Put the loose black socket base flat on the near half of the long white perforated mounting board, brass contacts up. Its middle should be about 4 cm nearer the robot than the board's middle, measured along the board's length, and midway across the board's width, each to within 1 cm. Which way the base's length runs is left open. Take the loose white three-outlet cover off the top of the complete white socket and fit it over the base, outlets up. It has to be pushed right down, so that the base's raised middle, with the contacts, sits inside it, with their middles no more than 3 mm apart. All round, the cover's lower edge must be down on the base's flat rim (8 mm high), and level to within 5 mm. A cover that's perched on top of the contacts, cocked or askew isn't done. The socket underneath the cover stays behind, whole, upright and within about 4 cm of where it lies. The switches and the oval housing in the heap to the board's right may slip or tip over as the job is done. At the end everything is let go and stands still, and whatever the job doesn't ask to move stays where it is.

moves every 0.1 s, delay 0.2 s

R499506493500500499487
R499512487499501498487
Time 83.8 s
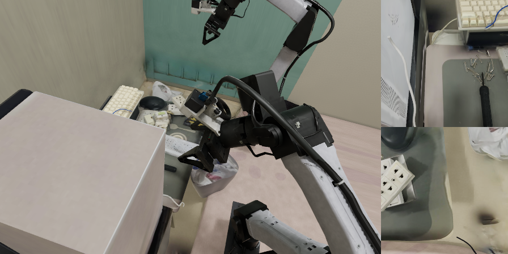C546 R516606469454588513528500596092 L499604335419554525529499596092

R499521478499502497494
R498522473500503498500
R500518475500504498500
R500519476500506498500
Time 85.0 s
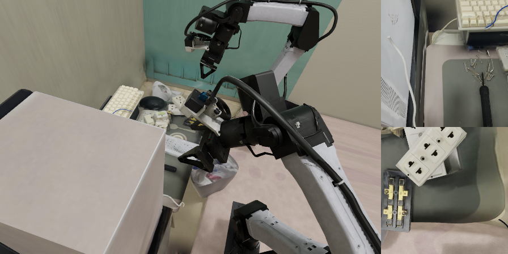C546 R515629444468594509527500596080 L499604335419554525529499596092

R496528474499507496500
R496530473499507496500
R496529473500506496500
R497529478500506496500
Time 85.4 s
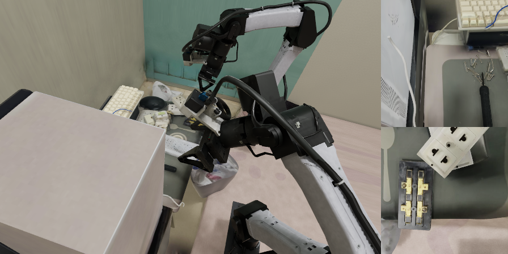C546 R514638434472596508530500595080 L499604335419554525529499596092

R496527484500506498500
R496524488500505498500
R497520491501504498500
R496517494501503499500
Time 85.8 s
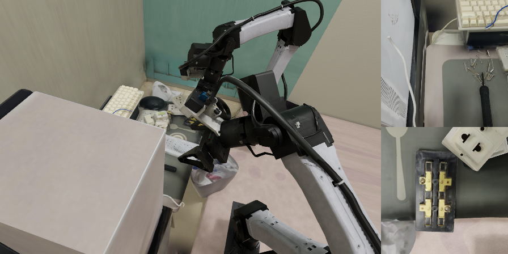C546 R513647426477597508533500594080 L499604335419554525529499596092

R497516497
R497514499
R498512500
R498511500
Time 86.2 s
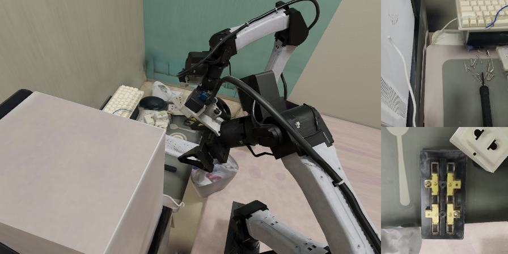C546 R512652424479597508535500594080 L499604335419554525529499596092

R498511500
R497512500
R498510500
R499507500
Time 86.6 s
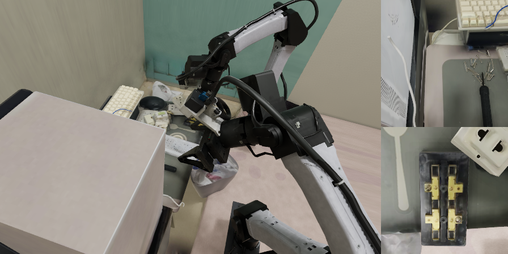C546 R511655424479597508535500594080 L499604335419554525529499596092

R499504500
R498503500
R498503500
R500503500
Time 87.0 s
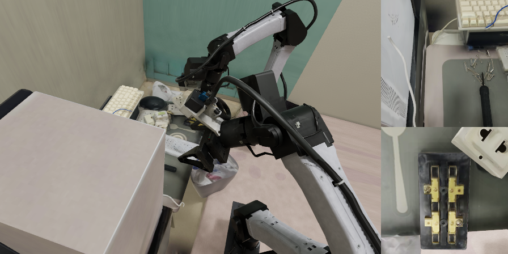C546 R511656424479597508535500594080 L499604335419554525529499596092

hold
hold
hold
hold
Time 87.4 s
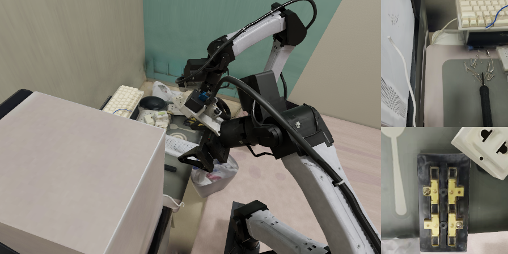C546 R511657424479597509536499593080 L499604335419554525529499596092

R498508501
R496515503
R494528505
R494533508
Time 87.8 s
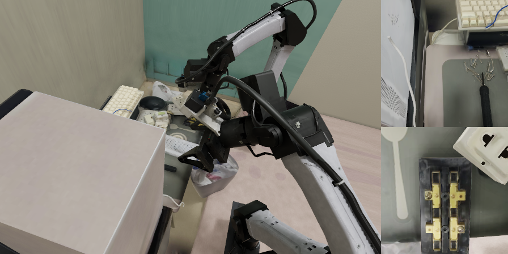C546 R510658424478597509536500593080 L499604335419554525529499596092

R497526508
R499522508
R497519505
R498520505
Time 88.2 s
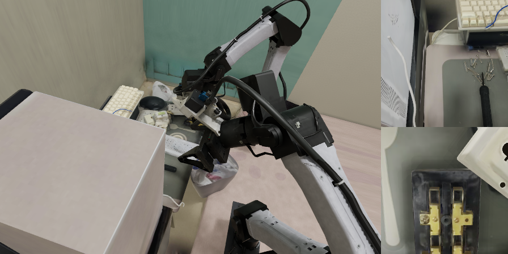C546 R508669424478597509536500593080 L499604335419554525529499596092

R500515505
R500511505
R499509504
R499510504
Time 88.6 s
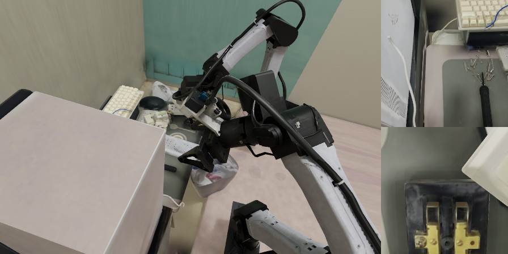C546 R507674424478597509536499593080 L499604335419554525529499596092

R500510504
R500510504
R500509504
R500508504
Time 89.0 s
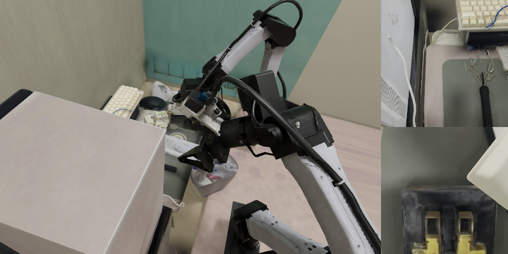C546 R507677424478597509536499593080 L499604335419554525529499596092

R500504504
R500502504
R499501504
R499501504
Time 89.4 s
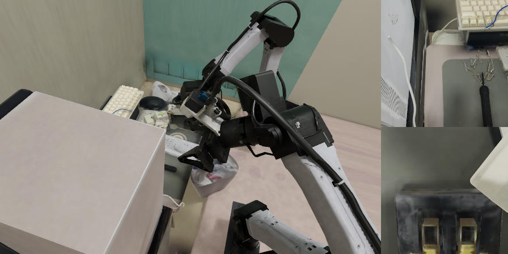C546 R507679424478597510536499593080 L499604335419554525529499596092

R499501504
R499500504
R499500502
hold
hold
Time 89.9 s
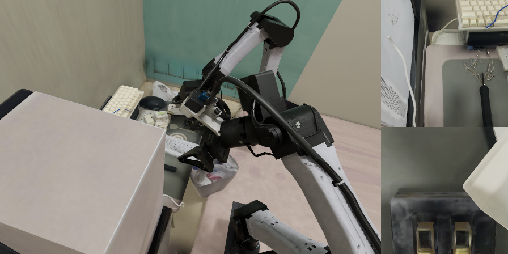C546 R507680425478597510536499593080 L499604335419554525529499596092

hold
R500500499499500500461
R500500499499500500461
R500500498499500500481
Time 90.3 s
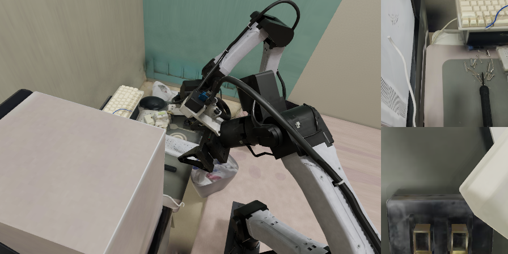C546 R507680426479597510536498593070 L499604335419554525529499596092

R500500497499500500490
R500500498499500500490
R500500498499500500490
R500494495
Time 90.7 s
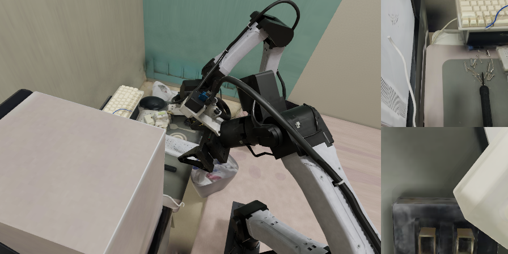C546 R507680426479597510536498593052 L499604335419554525529499596092

R500488492
R498482481
R493476470
R484467459499501505490
R480463455500503505490
R478468456500504504490
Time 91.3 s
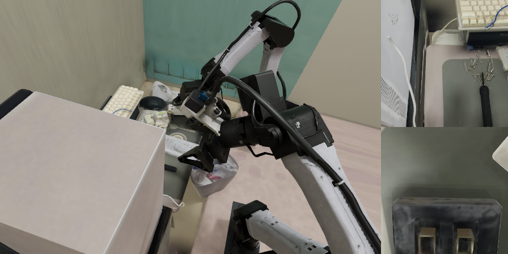C546 R508676420482598509533497594052 L499604335419554525529499596092

R476475460501505505490
R478481467502505504490
R480487470503505504490
R480490472502505505490
